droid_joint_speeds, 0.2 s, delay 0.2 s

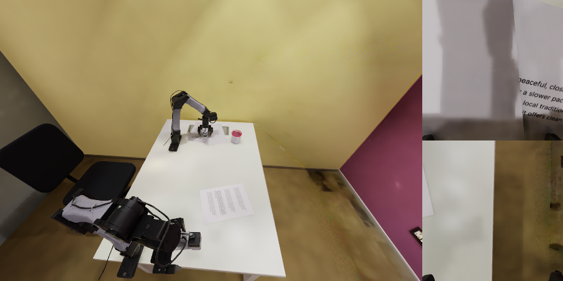R joints -12 77 98 -85 -5 -13, 275 -431 307, 44 1 -90, 3 -100 0, 92. L joints 27 100 57 -48 0 112, 247 520 17, -3 -1 -100, -100 -8 3, 90. Camera 384 -560 898, -6 75 -66, 100 8 0

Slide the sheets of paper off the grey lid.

[0.00, 0.00, 0.00, 0.00, 0.00, 0.00, 0.00, -0.39, -0.12, -0.13, 0.00, 0.00, -0.35, 0.01]
